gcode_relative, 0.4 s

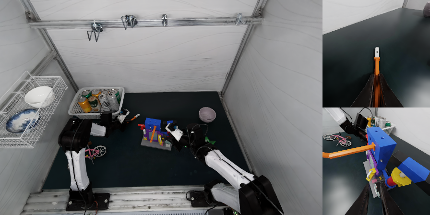R 271 -104 153, 52 71 -47, 82 -56 5, 22. L 483 156 12, 61 -64 -47, -73 -68 -1, 9. Camera -138 -58 879, 65 -1 -76, -2 -100 -1

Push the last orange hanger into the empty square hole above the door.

T1 G91 G1 X0.0 Y0.0 Z0.0 A0.0 B0.0 C0.0 S22.2
T2 G91 G1 X-25.7 Y9.9 Z21.8 A-0.2 B-0.6 C1.8 S4.1
